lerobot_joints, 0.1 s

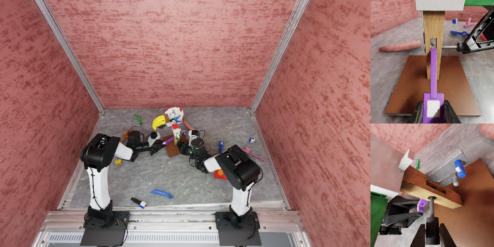R joints 32 107 39 46 -11 47, 377 -28 90, 67 64 -37, 24 -66 -71, 14. L joints -12 122 48 47 52 22, 402 75 53, 35 -89 -28, -93 -36 0, 23. Camera -124 -60 889, 64 0 -77, 0 -100 0
{"right_j1.pos": 32.1, "right_j2.pos": 106.7, "right_j3.pos": 39.0, "right_j4.pos": 46.0, "right_j5.pos": -11.0, "right_j6.pos": 47.2, "right_grip.pos": 16, "left_j1.pos": -11.9, "left_j2.pos": 122.4, "left_j3.pos": 48.2, "left_j4.pos": 47.2, "left_j5.pos": 52.2, "left_j6.pos": 21.9, "left_grip.pos": 26}

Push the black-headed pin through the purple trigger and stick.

{"right_j1.pos": 32.1, "right_j2.pos": 106.7, "right_j3.pos": 39.0, "right_j4.pos": 46.0, "right_j5.pos": -11.0, "right_j6.pos": 47.2, "right_grip.pos": 0, "left_j1.pos": -12.9, "left_j2.pos": 123.2, "left_j3.pos": 50.0, "left_j4.pos": 46.8, "left_j5.pos": 51.9, "left_j6.pos": 21.4, "left_grip.pos": 0}
